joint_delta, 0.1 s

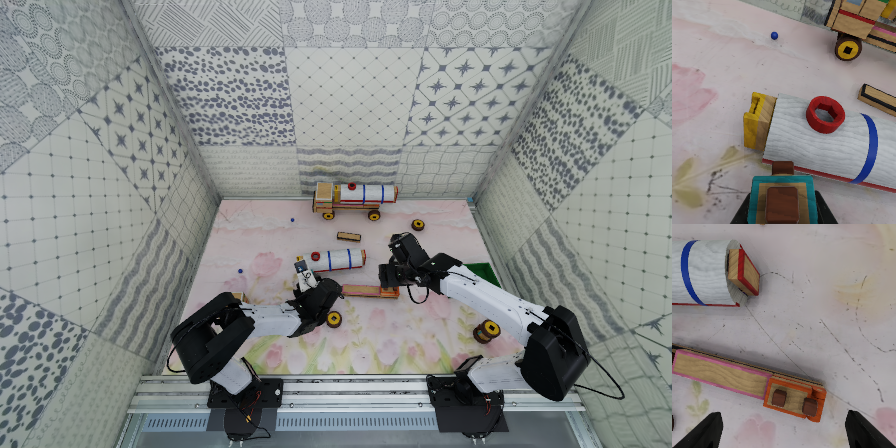R joints 34 81 60 -40 7 24, 298 -125 133, 45 17 -88, 17 -98 -10, 75. L joints -49 89 33 14 -52 -48, 315 138 83, 88 16 -46, 27 -94 20, 31. Camera -112 59 894, 63 -1 -78, -1 -100 0

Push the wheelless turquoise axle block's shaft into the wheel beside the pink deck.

R500500500500500500501 L486476606161582322469
